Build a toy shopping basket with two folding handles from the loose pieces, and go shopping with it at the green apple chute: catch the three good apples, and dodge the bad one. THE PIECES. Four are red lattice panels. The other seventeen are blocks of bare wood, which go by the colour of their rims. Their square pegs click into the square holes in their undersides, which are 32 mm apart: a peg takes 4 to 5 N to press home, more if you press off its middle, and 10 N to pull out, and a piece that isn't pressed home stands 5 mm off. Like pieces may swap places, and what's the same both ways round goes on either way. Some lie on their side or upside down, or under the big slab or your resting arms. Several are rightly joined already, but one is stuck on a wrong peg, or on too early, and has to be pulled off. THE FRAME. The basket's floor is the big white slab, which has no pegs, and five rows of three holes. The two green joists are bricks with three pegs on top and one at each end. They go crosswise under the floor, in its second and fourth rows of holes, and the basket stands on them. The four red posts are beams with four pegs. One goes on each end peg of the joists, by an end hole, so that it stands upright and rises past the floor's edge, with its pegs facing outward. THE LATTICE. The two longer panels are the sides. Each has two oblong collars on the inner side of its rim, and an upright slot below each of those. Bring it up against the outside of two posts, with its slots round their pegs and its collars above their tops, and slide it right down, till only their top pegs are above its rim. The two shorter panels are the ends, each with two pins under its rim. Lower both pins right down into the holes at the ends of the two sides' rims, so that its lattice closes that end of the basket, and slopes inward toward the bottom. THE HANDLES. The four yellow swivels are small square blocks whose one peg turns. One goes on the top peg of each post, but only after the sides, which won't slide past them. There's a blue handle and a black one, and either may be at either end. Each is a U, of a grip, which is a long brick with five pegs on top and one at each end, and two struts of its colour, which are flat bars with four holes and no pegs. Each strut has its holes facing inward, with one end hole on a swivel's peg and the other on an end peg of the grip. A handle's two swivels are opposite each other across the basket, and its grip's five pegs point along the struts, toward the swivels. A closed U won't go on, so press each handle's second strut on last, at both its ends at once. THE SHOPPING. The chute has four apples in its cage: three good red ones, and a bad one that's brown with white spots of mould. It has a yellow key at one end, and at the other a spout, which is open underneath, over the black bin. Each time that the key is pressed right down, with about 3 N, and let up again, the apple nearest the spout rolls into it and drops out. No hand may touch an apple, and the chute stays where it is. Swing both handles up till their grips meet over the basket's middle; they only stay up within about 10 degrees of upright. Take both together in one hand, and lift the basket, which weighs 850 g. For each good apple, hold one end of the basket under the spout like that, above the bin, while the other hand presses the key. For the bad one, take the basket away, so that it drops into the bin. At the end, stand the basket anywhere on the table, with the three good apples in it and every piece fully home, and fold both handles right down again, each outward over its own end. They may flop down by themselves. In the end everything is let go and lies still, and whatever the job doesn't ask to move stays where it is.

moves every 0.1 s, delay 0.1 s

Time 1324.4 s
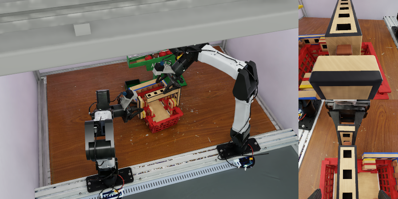C548 R517729477437571470459501591071 L496748464588525540542500409031

R500499497 L500503499
R500499497 L501504499
R500499497 L500503499
R500499497 L500503499
R500499497 L500503499
R500499497 L500503499
L500503499
